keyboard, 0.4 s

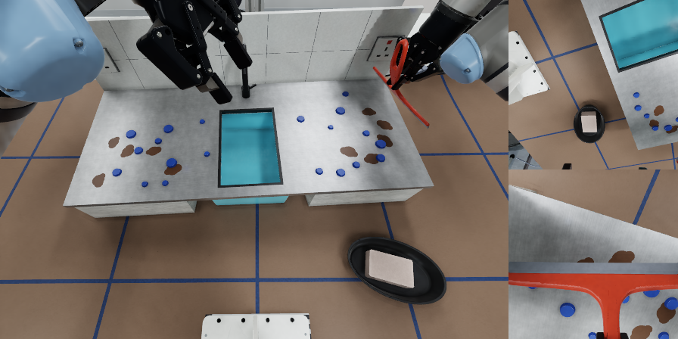R 360 425 491, -27 96 -11, 35 0 -94, 19. L -27 204 245, 50 85 -18, 33 0 94, 66. Camera 700, -1 87 49, 100 1 0

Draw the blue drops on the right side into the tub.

R> a2 f22 w8 x19 L> a12 f7 s1
